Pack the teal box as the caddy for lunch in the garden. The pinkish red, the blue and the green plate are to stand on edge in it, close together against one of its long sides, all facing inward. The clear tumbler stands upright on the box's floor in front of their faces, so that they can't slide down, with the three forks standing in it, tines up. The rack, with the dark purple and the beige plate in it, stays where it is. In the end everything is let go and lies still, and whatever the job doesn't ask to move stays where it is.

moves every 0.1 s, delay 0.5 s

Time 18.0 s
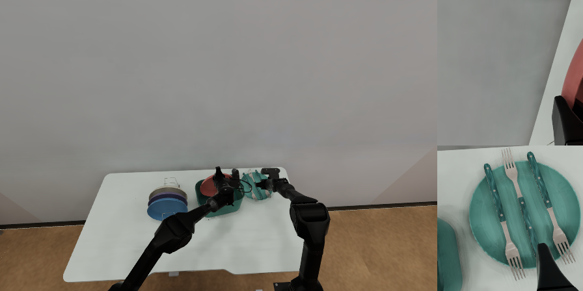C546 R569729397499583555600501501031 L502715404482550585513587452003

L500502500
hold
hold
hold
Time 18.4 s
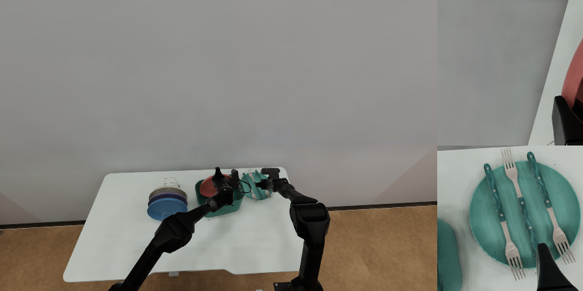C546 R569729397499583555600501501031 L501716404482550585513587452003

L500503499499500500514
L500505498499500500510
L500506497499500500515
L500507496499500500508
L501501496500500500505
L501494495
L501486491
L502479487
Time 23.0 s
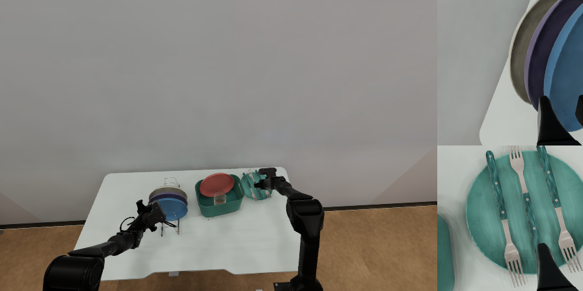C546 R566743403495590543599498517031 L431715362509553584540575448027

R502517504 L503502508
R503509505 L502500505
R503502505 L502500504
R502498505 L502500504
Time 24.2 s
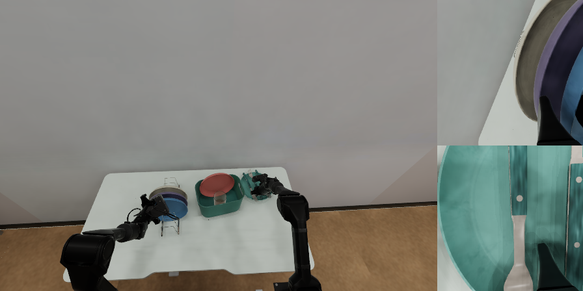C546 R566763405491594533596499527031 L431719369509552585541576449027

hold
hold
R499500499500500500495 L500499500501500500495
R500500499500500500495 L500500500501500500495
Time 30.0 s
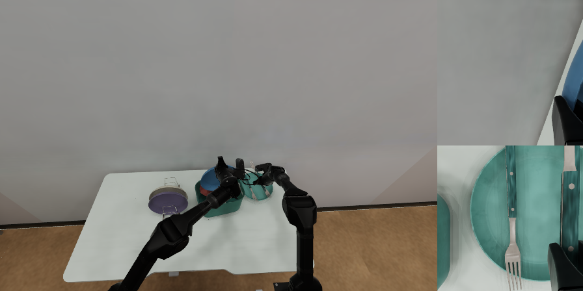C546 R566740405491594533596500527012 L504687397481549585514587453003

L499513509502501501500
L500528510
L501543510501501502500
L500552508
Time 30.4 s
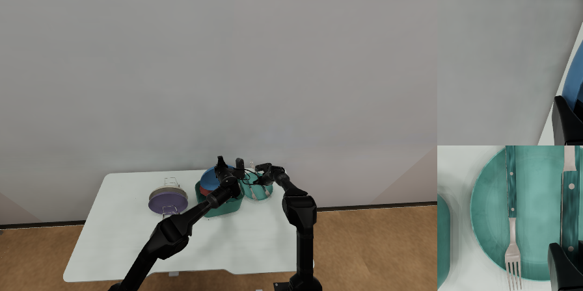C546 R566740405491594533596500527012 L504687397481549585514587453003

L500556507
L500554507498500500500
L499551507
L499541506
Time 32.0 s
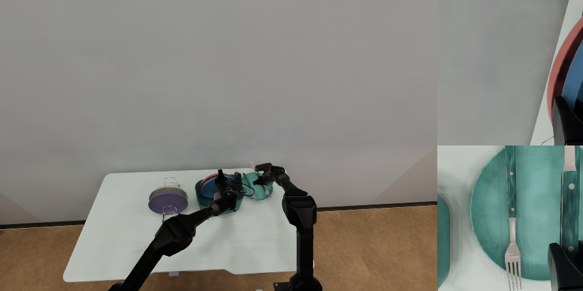C546 R566740405491594533596500527012 L504714400482547586511588454003

hold
hold
hold
R500500500500500500490 L501502499499500500514
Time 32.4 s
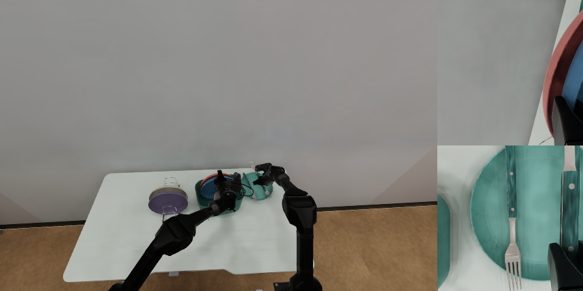C546 R566740405491594533596500527012 L503716400481548586511588453003

R500499500 L501504498499500500509
L501505497500500500513
L501507496500500500508
L501502495499500500505
L502496494
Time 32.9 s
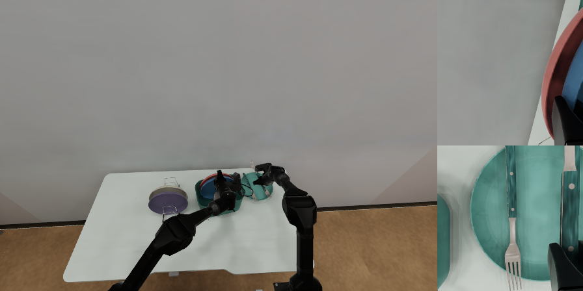C546 R566740405491594533596500527012 L503716400481548586511588454008

L503489490
L504482486
R493495493504497497490 L503473477496502500524
R486490486507494494490 L501468470493502500524
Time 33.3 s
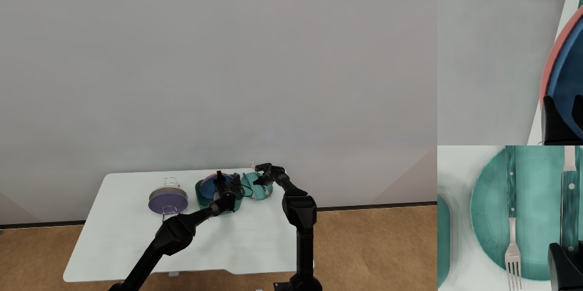C546 R566740405491594533596500527012 L503717400481547586512588454021

R479484477513490490490 L494467462481508498512
R473479471517487488490 L489468456471514496500
R470475467521483490490 L484471452466521494500
R469473465523480492490 L482473450465525491500
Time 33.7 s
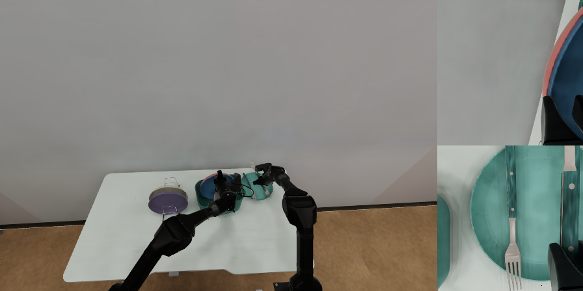C546 R566740404492594535596498528012 L504711397483549585511587452038

R463472461525475496490 L480475449467527488500
R456472457527470499490 L481476447470529486500
R445475451525465506490 L482476443473531483500
R434476445523460512490 L481475439475533481500
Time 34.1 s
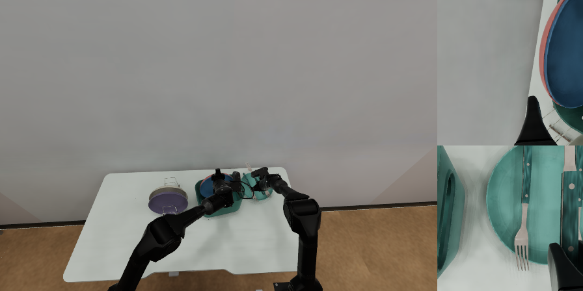C546 R559734394496588547591483538012 L501701385493569572508573432045

R428479440518458516490 L481476438477532478500
R428481438515458519490 L482476439480532477500
R434482440510461520490 L489481452486525480500
R440483442507462520490 L495485464491519485500
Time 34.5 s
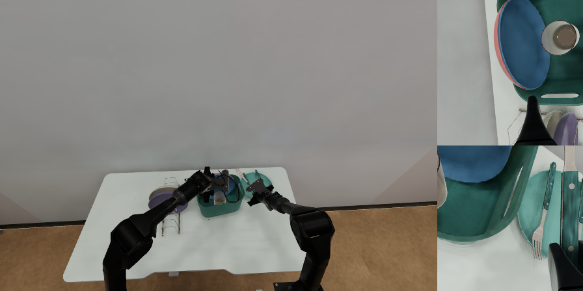C546 R546724377475569568573468560012 L492690367527588539492542410045

R456487455504472516490 L500491479495511490500
R470493468501480512490 L502494488497506494500
R485500482499490507490 L503496493498503497500
R493503491498495504490 L503497494498502498500
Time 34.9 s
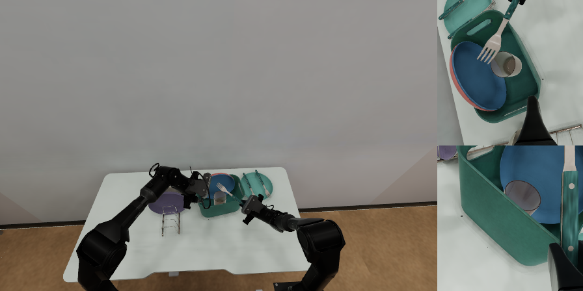C546 R525718358434550556547469583012 L486683350554584510474528408045

R497504496498498502490 L503497495498501498500
R498504497 L503497495498501498500
R499504497 L503497496
R499504498 L502498497
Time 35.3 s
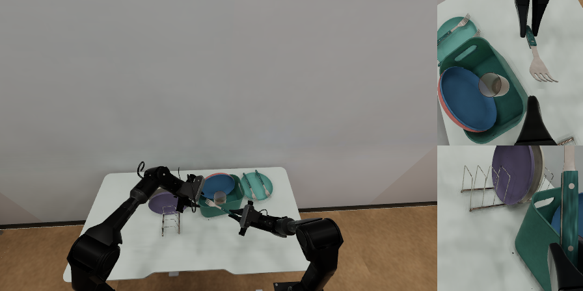C546 R516714348418539542532470590012 L485682348558581506470528409045

R499503498 L501498498
R499502498
hold
hold
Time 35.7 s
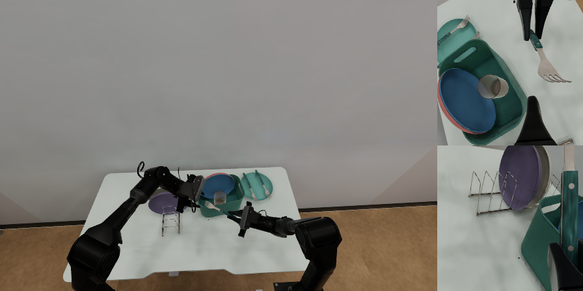C546 R515714348417538541531471591012 L486682347559580504470527408045

hold
hold
L506507501498499499500
L511515502496498498500
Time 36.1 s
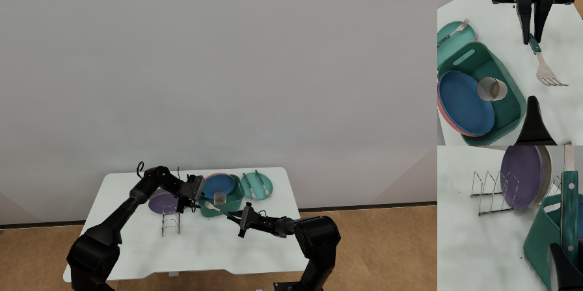C546 R515715347417538540531473591012 L487682346560580503470526408045

L517522502496498498500
L521529503496498498500
L522530503497498499500
L522529503
L519524503
L516521502
L510515502
L506510502
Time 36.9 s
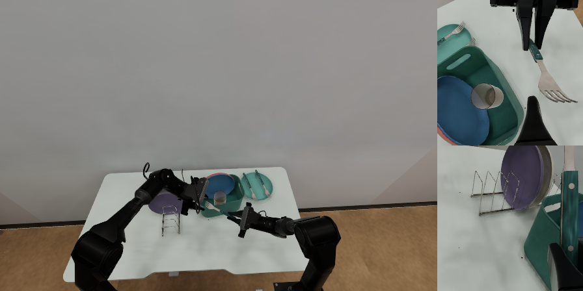C546 R515715347417538540531473591012 L492689346562578501472523407045

L503507502500499500460
L502506502500499500460
L502506501500500501470
L502505501500500501479
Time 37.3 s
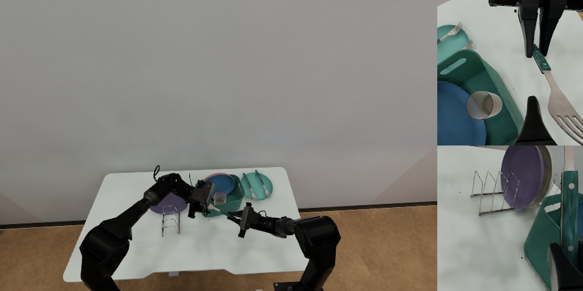C546 R515715347417538540531473591012 L496693347562578501473522406045

L502505501500500501479
L502504501500500500479
L502504501
L501503501
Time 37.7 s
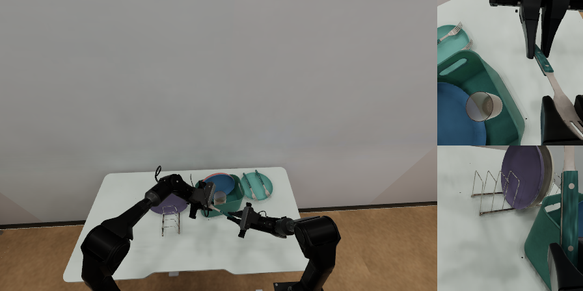C546 R515715347417538540531473591012 L496694347562578501473522406022

R500498501 L501502500
R499498501
R499498501
R499498501
R499497500
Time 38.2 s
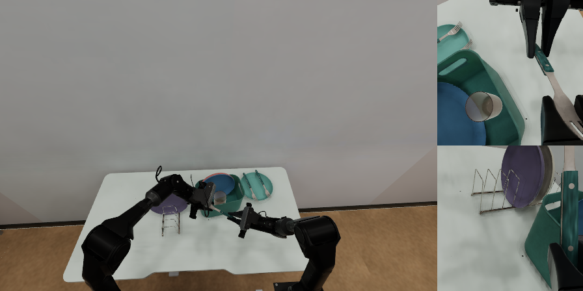C546 R515715347417539540531473591012 L497695347562578501473523406022

R499497501
R499498501
R499498500
R499498500
R499498500
R499498500
R499498500500500500519
R499499500500500500519
R508495497500500500514
R519496494 L498496501
R537501501496507496500 L497491510502497502490
R550509508491513494500 L496488518502493505490
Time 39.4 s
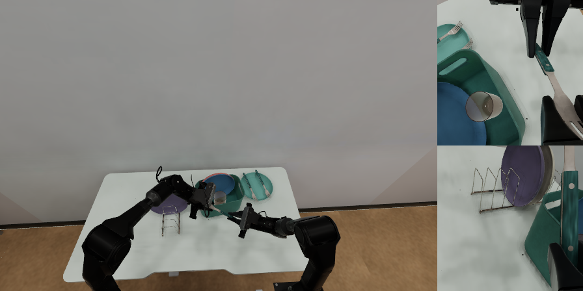C546 R515715347416538540531473591022 L497696347562578501473522406022

R559520527486521493500 L494482535504486509490
R563529542483527492500 L492480547505481513490
R566533552481530492500 L489480554506476515490
R569535555481532492500 L487481557506474516490
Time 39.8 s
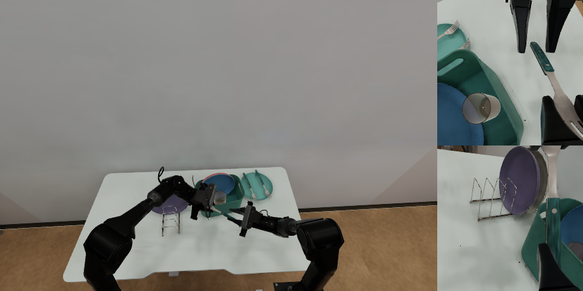C546 R518711347416535541532472591030 L498696347562579501473522406022

R572535555481533494500 L490499550504478516490
R573534553482534494500 L493515542501482515490
R575533552483535495500 L495522526498490511490
R577533550484536496500 L497522514497495508490
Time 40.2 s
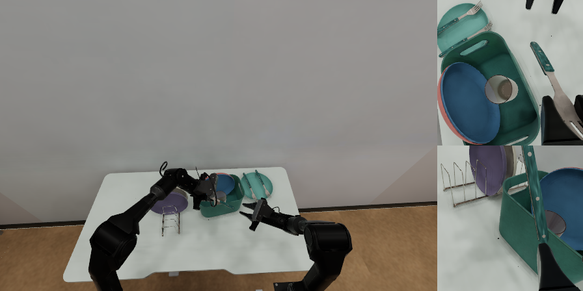C546 R535714359429545554552482583030 L496691361551584515487525404022

R575531544485534496500 L497510507498498504490
R571529539487533497500 L497500504
R556524526490526497500 L496495503
R543520516492519497500 L496493503
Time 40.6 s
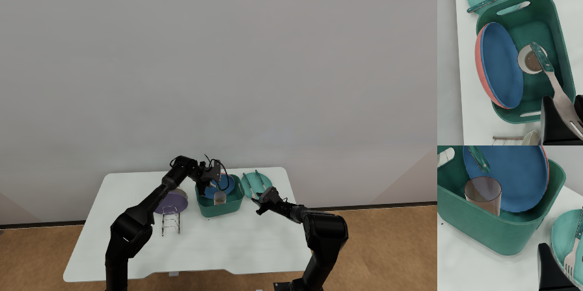C546 R554722378452558566577492564030 L494694375533591525503526403022

R529515506494512497500 L496494503
R520511500495508497500 L496494503
R516510497496505496500 L496495502
R514509497496504497500 L497496502
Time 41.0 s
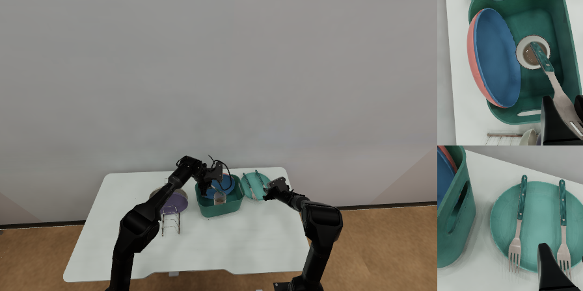C546 R573729394475566571593496536030 L494698376530593522503523403022

R514509497496504497500 L498497501
R513509496496504497500 L499497501
R511508496497503497500 L499498501
R507505497498501497500 L499498500
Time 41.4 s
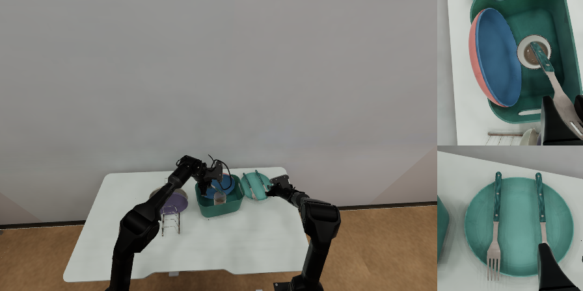C546 R576731396480567571595497530030 L494698376530593523503523403022

R503503498
R501502499
hold
hold
